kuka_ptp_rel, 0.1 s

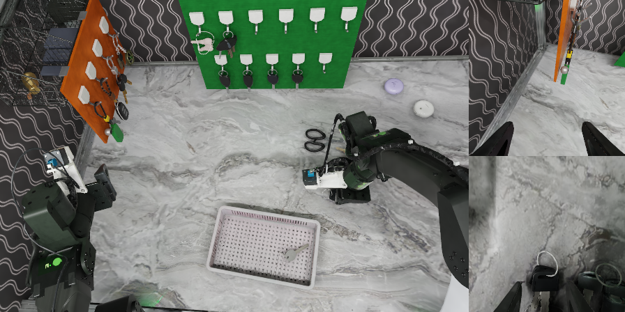R joints 22 112 72 -44 -14 -70, 326 -134 21, -1 25 -97, 100 3 0, 42. L joints 20 42 32 -16 4 1, 279 399 217, 86 28 -44, 31 -95 0, 67. Camera -3 -1 868, 44 13 -89, 7 -99 -11

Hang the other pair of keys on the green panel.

R: PTP_REL {A1 0.00, A2 0.36, A3 -0.07, A4 0.09, A5 0.01, A6 -0.04}
R: GRIP(42.8)
L: GRIP(67.3)
